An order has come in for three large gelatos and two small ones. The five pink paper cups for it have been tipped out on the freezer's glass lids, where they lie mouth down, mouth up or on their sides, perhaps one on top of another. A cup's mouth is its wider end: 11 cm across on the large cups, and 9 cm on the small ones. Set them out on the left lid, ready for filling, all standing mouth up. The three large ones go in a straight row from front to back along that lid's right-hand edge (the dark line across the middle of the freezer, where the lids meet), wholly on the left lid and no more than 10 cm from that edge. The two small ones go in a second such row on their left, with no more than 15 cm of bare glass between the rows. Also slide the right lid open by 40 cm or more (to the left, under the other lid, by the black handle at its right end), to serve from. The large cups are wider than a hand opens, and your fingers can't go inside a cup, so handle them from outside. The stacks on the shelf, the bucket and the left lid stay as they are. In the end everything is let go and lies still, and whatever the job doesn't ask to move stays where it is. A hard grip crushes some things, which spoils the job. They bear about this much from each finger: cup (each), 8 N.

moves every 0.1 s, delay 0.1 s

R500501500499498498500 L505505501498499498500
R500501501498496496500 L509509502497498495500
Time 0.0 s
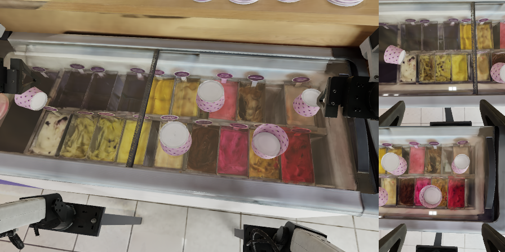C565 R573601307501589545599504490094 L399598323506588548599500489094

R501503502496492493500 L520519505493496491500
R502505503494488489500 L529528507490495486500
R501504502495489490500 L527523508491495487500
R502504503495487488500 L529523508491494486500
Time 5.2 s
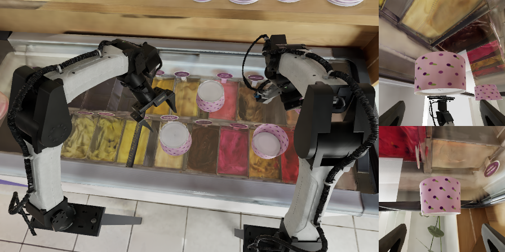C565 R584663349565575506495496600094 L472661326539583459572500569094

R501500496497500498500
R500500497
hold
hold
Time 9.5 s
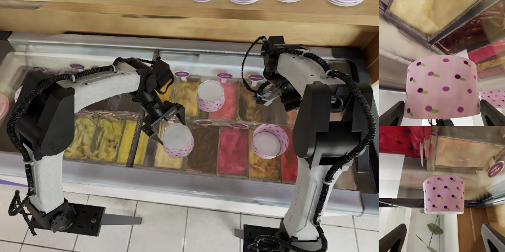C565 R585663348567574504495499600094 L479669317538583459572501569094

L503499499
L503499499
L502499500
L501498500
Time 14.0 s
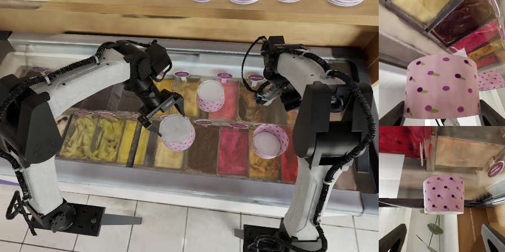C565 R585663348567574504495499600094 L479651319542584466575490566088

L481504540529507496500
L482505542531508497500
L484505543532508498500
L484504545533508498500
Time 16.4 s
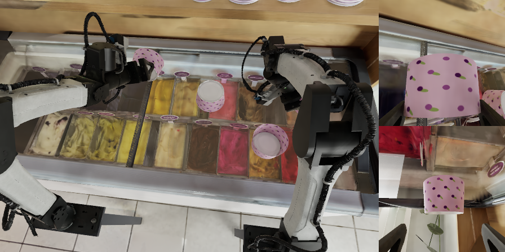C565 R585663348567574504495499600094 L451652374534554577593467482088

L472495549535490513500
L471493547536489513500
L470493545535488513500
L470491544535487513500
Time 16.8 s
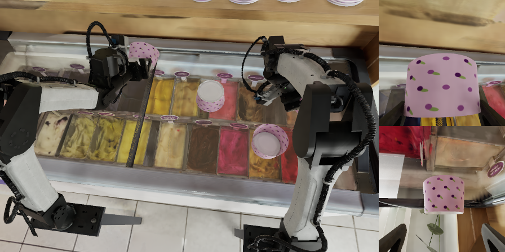C565 R585663348567574504495499600094 L446657385525539589597483480088

L472491539533487511500
L475490534531488509500
L478496520525490505500
L481503508519491503500
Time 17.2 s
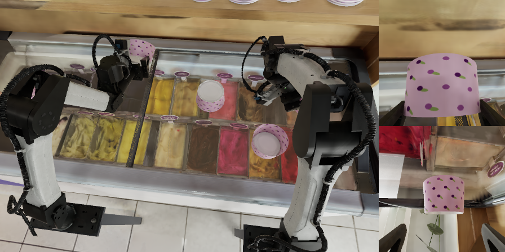C565 R585663348567574504495499600094 L442662394517524596598497483088

L482504496511492502500
L483506488504493502500
L483512479495493502500
L484515475489494503500
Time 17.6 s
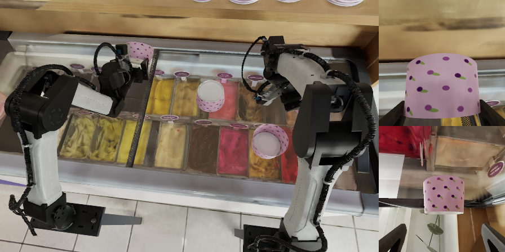C565 R585663348567574504495499600094 L440664392516522596599498484088

L485514479489494503500
L486516483489494503500
L487517485490494502500
L487518485489494502500
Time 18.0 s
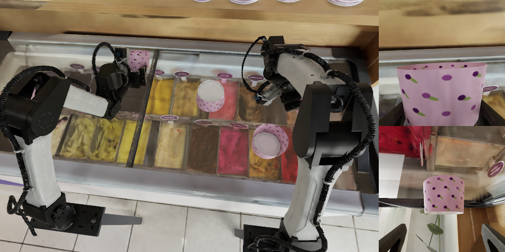C565 R585663348567574504495499600094 L439667387515533593599500485087

L488515487492494501500
L489511489494494501500
L491507491496494501500
L491504493497495501500
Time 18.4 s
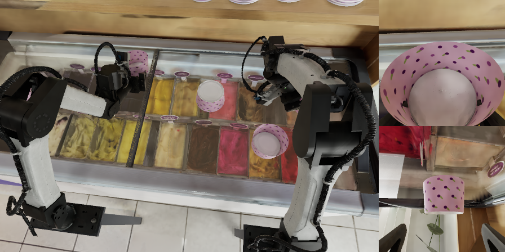C565 R585663348567574504495499600094 L438674383513546588599500486087

L492501495498495500500
L493500496499495500507
L493499497500495500507
L494496499502495500500
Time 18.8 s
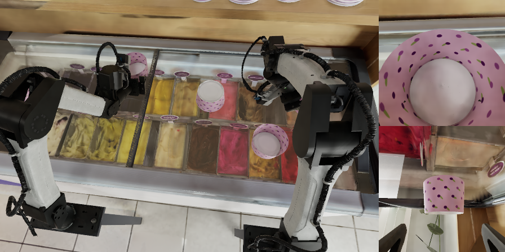C565 R585663348567574504495499600094 L437676381512553584599500486093

L495493502504495499500
L495491503505496499500
L495491503506496499500
L495491503506496499500
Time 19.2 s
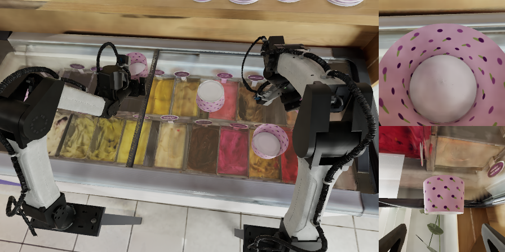C565 R585663348567574504495499600094 L437677380511554584599500486093

L495491503506496499500
L495491503506496500500
L496491503505496500500
L498491504505498499500
L500492504504499499500
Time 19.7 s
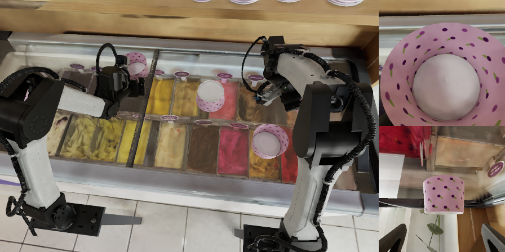C565 R585663348567574504495499600094 L435676380508552585599501490093

L502493503503500499500
L502495502
L502497501
hold
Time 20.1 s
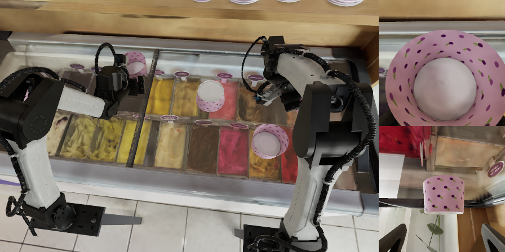C565 R585663348567574504495499600094 L435675381508550586600500490093

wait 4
L500500496
L500499493
L499495483
L497491476
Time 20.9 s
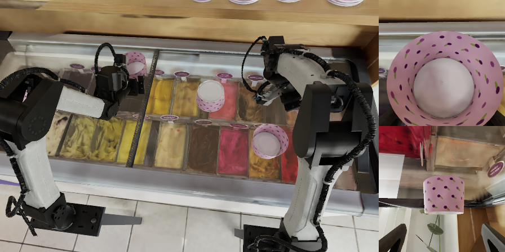C565 R585663348567574504495499600094 L435674379509550586599500490093

L493481470499500501500
L489472470499499502500
L475468473496500507500
L464473474491500512500
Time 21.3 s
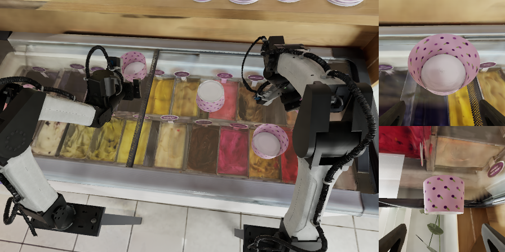C565 R585663348567574504495499600094 L434662370509547588599500489093

L454490478485501516495
L448505479480501518495
L450517479477502518495
L454516480477505516495
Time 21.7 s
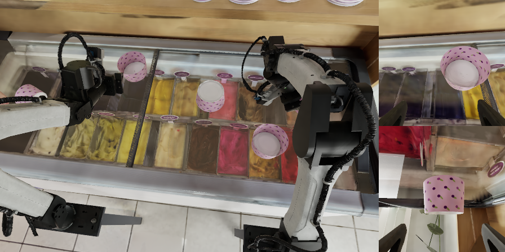C565 R585663348567574504495499600094 L419654366499554584599512493088

L457507484479506514495
L457502485480506513500
L458501485480507512500
L458504483479507510500
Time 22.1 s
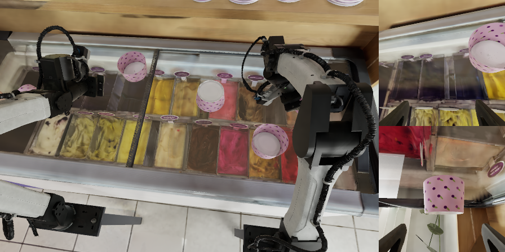C565 R585663348567574504495499600094 L406652364493564576597522491083

L458505481479507509500
L473507483483507506500
L474506483483508504500
L470505483482508503500
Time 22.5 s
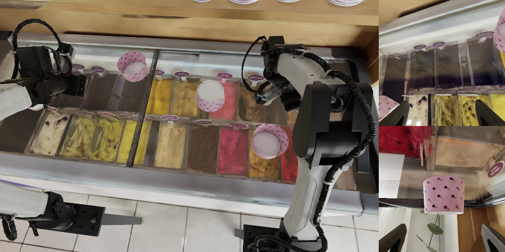C565 R585663348567574504495499600094 L393651361488574566594530484083

L460501484482507503500
L457504483481506502500
L461512480479508500500
L463519478477508499500
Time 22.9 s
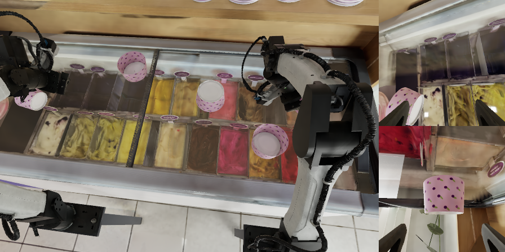C565 R585663348567574504495499600094 L379645360484578561593533482083

L463523477476509497500
L464523476477509495500
L465522477479509494500
L480521480482508493500
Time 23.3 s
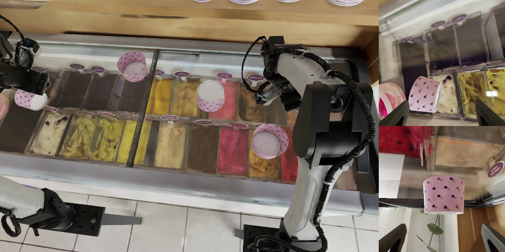C565 R585663348567574504495499600094 L362645356483586549591532475083

L485523481484508492500
L488523482485508491500
L485523483486507491500
L485521484487506491500
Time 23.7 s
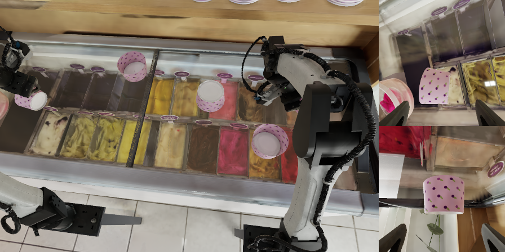C565 R585663348567574504495499600094 L355646354486590542591528469083

L490520485488506491500
L496520487489506491500
L498520487490505491500
L499520487490504491500
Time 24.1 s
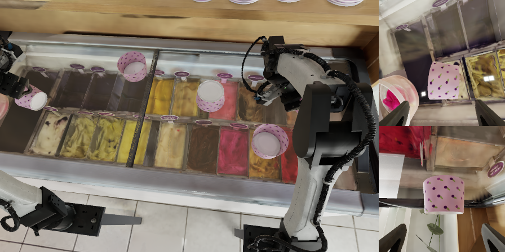C565 R585663348567574504495499600094 L350647353488592538590526466083

L498520487491504491500
L497520488491503491500
L497520488491503491500
L499520489492503491500
